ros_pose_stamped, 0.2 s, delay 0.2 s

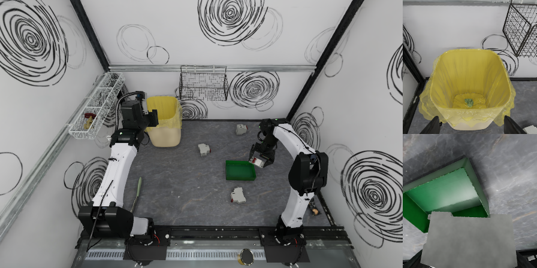R 321 -232 132, -19 21 -96, -47 -88 -10, 73. L 435 301 375, 93 -1 -37, -1 -100 0, 59. Camera -130 64 888, 65 0 -76, 0 -100 0
right_pose: {position: {x: 0.3206, y: -0.2318, z: 0.1325}, orientation: {x: -0.962, y: 0.234, z: 0.116, w: 0.080}}
right_gripper: {position: 0.0726}
left_pose: {position: {x: 0.4347, y: 0.3014, z: 0.3753}, orientation: {x: 0.828, y: -0.002, z: 0.561, w: 0.003}}
left_gripper: {position: 0.0589}

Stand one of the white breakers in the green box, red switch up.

right_pose: {position: {x: 0.3299, y: -0.2210, z: 0.1251}, orientation: {x: -0.882, y: 0.411, z: 0.147, w: 0.174}}
right_gripper: {position: 0.0311}
left_pose: {position: {x: 0.4347, y: 0.3015, z: 0.3754}, orientation: {x: 0.828, y: -0.002, z: 0.561, w: 0.003}}
left_gripper: {position: 0.0582}
